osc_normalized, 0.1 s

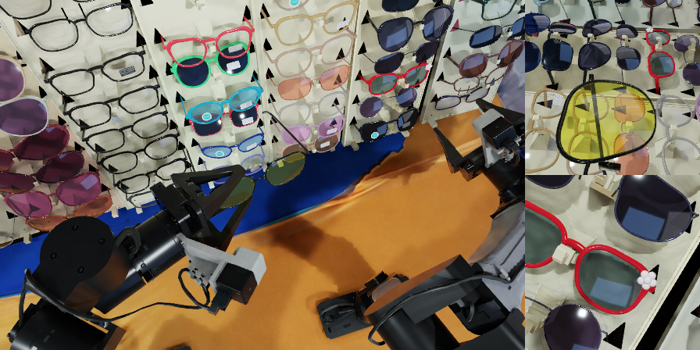R 247 -431 246, 98 16 -13, 20 -88 43, 77. L 191 -34 376, 38 -91 -15, -39 -1 -92, 45. Camera 47 -21 801, 34 -10 -94, -28 -96 0

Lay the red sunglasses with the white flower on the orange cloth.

[0.014, 0.001, -0.004, 0.005, 0.006, 0.003, -0.69, -0.005, 0.029, -0.001, 0.003, -0.003, 0.006, 0.16]
